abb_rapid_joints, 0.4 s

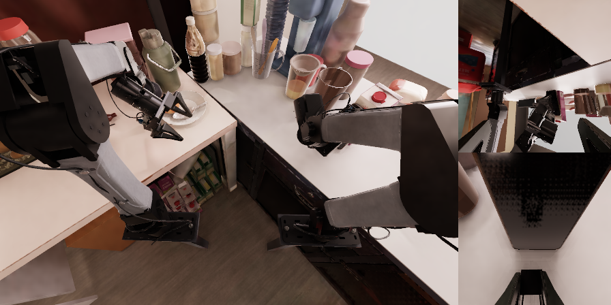R joints 9 82 31 -16 42 56, 275 -293 49, 39 -62 -68, -84 -55 2, 23. L joints 13 100 74 -83 41 -62, 264 164 135, -11 -70 -70, 99 -14 -1, 91. Camera -79 2 558, 51 5 -86, 3 -100 -4
T_ROB_R: MoveAbsJ [8.5,81.7,31.1,-16.3,42.3,56.0], vmax, fine, tool0;
T_ROB_R: g_MoveTo 22.8;
T_ROB_L: MoveAbsJ [12.5,100.4,73.7,-83.1,41.4,-62.2], vmax, fine, tool0;
T_ROB_L: g_MoveTo 91.1;

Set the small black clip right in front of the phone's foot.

T_ROB_R: MoveAbsJ [8.7,81.4,30.4,-16.1,44.8,57.9], vmax, fine, tool0;
T_ROB_R: g_MoveTo 10.9;
T_ROB_L: g_MoveTo 92.2;
